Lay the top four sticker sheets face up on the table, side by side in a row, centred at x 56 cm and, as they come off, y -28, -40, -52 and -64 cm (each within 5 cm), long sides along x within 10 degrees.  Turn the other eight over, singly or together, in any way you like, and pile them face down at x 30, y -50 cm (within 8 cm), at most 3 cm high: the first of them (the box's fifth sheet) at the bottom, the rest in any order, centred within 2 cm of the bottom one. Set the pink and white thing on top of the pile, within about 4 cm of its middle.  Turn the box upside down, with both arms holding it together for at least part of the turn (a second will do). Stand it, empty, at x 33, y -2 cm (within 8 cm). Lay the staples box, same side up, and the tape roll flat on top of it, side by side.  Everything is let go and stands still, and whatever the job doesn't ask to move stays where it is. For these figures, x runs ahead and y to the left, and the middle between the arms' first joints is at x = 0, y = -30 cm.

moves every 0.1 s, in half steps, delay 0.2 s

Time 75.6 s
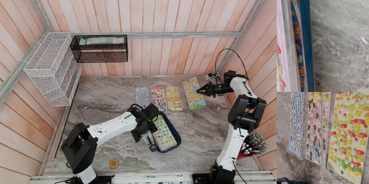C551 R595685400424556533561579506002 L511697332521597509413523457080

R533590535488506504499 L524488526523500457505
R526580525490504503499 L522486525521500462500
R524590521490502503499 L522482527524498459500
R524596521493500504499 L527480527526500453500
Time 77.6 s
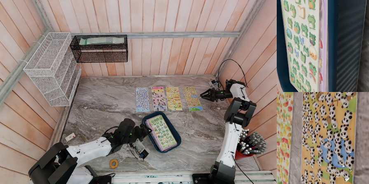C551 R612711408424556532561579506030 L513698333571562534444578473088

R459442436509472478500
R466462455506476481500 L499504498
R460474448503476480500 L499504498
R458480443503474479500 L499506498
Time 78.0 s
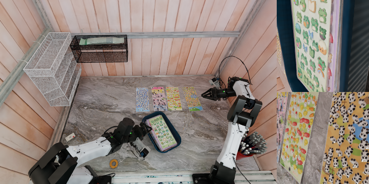C551 R609700401425560529566573519030 L513696335572559536447580473088

R456480435503474479500 L499506498
R451474435509468473500 L499504498
R446478429514464470500 L499504498
R459496442510470475500 L500504500
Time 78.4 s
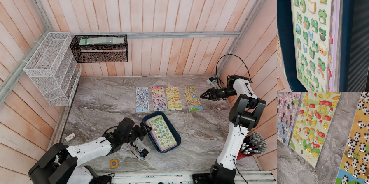C551 R603694394427564524568567530030 L513696335572559535447580473088

R459508440510470475500
R459518438511470472500
R466524441505474475500
R461516441510472475500
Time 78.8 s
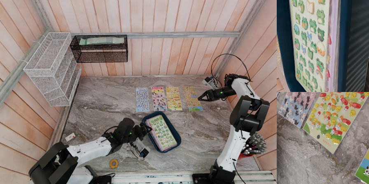C551 R595689385430569519569557545030 L513697335572560535447580473088

R459514442513470473500
R467518443508474476500
R463516440509472473500
R462516438511470472500
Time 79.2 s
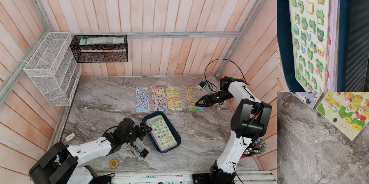C551 R588689376434574514566548557030 L513697335572560535447580473088

R468520440507476474500
R465516439509474473500
R464518438511472472500
R471520443505476475500
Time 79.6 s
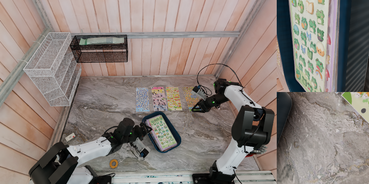C551 R581688367440579511562537569030 L513697335572560535447580473088

R468518440507474474500
R468520436508474471500
R472522440505478475500
R471518438507478474500
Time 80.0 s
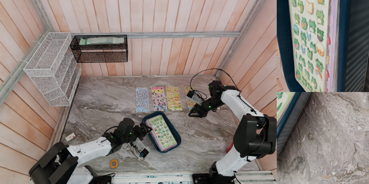C551 R574687358446583509554527580030 L513697335572560535447580473088

R471518438508478471500
R476522443504480473500
R473520442508480471505
R475520441510480470505
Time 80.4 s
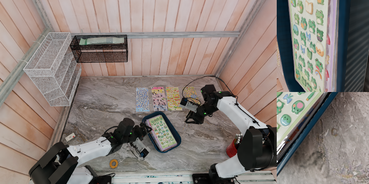C551 R567687348452588507544517588030 L513697335572560535446580473088

R479522446506484472500
R477518446509484473500
R476520447511486470500
R479524454509488473500
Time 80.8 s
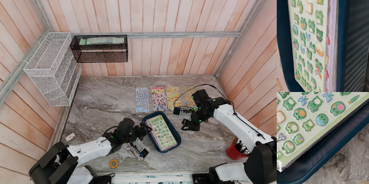C551 R560686339459591507531507595034 L513697335572560535446580473088

R477528454511488472500
R476534456515488472500
R479536459513490473500
R482532464513492478500
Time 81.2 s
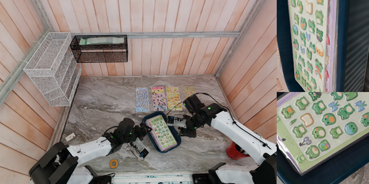C551 R553687330466594508519498598034 L513697335572560535446580473088

R488528477512496480500
R489530479511496481500
R490528480510496484500
R496524488511500486500
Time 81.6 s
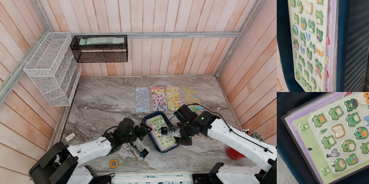C551 R548689323472596509507492599034 L513697335572560535446580473088

R500522491509500487500
R502520495507502487500
R502520495506500490500
R501522493504500491500
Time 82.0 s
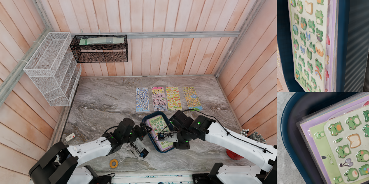C551 R545691319475596510501490599034 L513697335572560535446580473088

R502522490504498489500
R500520491504500489500
R504520496504502489500
R507520501504504491500
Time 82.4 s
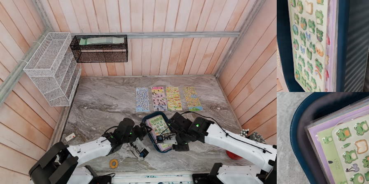C551 R544691317476596510497489599034 L513697335572560535446580473088

R509520504504506491500
R509520504504506491500
R509518504504504491500
R509518504504504491500
R508516503503504492500
